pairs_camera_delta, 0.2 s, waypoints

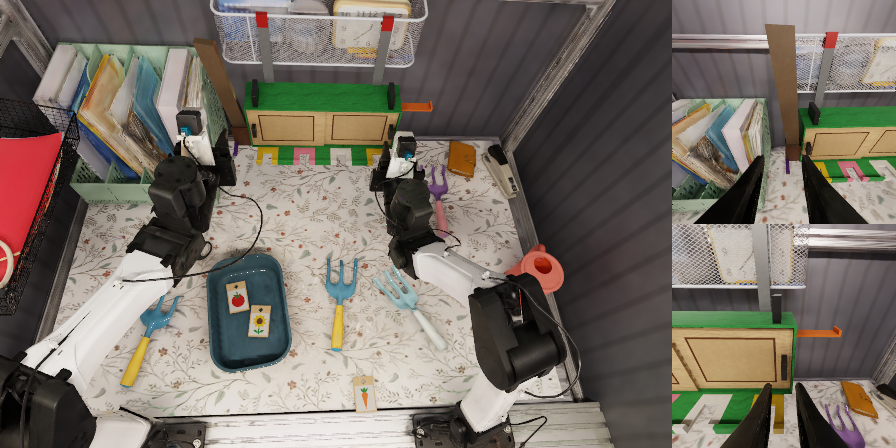R 119 -160 831, -3 -90 44, 100 0 6, 23. L -225 -158 715, 0 -83 55, 100 3 5, 41. Camera 908, 5 -46 -89

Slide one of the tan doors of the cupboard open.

R: position x=+1 y=-14 z=+13 rotation rx=-0.3 ry=+0.0 rz=-0.2 grip=-1 | L: position x=-19 y=+48 z=+27 rotation rx=-12.8 ry=-2.1 rz=+0.8 grip=-1
